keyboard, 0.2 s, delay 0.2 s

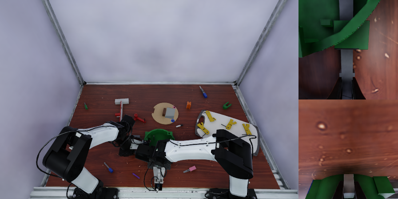R 33 826 302, 1 97 26, -100 -1 7, 14. L -102 841 365, 28 96 -1, -5 0 -100, 16. Camera 862, -1 75 66, 100 2 0

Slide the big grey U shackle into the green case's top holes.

R> x14 L> d7 x16
